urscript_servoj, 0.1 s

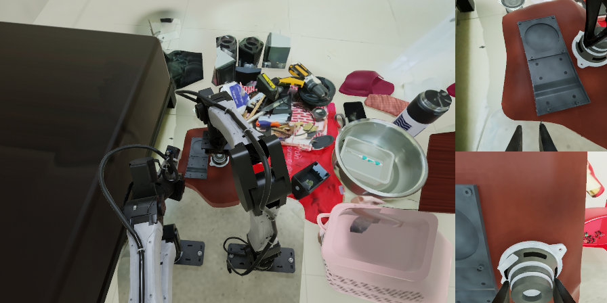R joints 26 106 83 -69 1 26, 298 12 174, -2 -2 -100, 0 -100 2, 36. L joints 16 32 24 -42 20 21, 205 133 193, 68 -17 -71, -23 -97 1, 13. Camera -96 -40 917, 48 3 -88, 7 -100 0
servoj([0.4614, 1.8471, 1.4421, -1.2039, 0.0139, 0.4581]) # right
rq_move(156) # right
servoj([0.2738, 0.5520, 0.4225, -0.7356, 0.3492, 0.3733]) # left
rq_move(218) # left

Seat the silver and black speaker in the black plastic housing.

servoj([0.4753, 1.8377, 1.5620, -1.2723, 0.0149, 0.4723]) # right
rq_move(172) # right
